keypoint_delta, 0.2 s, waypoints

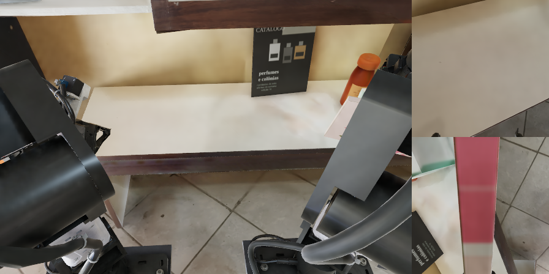R 306 334 379, 13 92 38, -32 40 -86, 11. L -247 438 442, 34 54 77, 92 -4 -38, 52. Camera 550, -1 72 69, 100 1 0

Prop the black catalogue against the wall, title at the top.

R500500500496505491503496510 L503501496504502498496499503
